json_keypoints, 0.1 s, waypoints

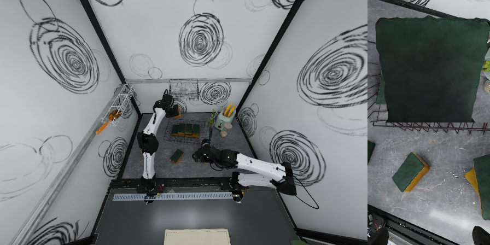R 150 -44 178, 39 48 -79, 15 -88 -46, 89. L 497 123 248, 48 -36 -80, 1 -91 41, 54. Camera -129 65 889, 64 -1 -77, -2 -100 0
{"right": {"points": [103.4, -101.8, 272.3, 141.9, 3.4, 202.9, 158.6, -92.0, 153.0]}, "left": {"points": [440.2, 165.8, 344.6, 497.7, 89.2, 263.5, 497.1, 156.2, 233.2]}}

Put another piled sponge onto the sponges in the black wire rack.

{"right": {"points": [101.5, -115.8, 273.0, 153.6, -18.1, 201.4, 168.8, -118.2, 159.6]}, "left": {"points": [433.2, 163.1, 322.0, 474.1, 111.8, 219.7, 473.4, 148.8, 208.1]}}
